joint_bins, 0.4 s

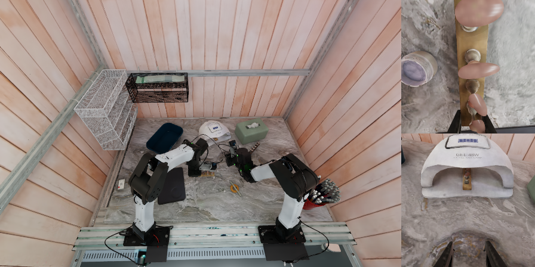R joints 27 108 39 42 5 2, 419 -108 53, 83 33 -45, 37 -93 1, 35. L joints -36 111 78 -54 4 53, 289 82 41, -1 -9 -100, -100 -2 1, 21. Camera -113 62 871, 64 -1 -77, -2 -100 0

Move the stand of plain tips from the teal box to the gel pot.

128 128 128 128 128 128 99 128 131 122 137 128 128 0
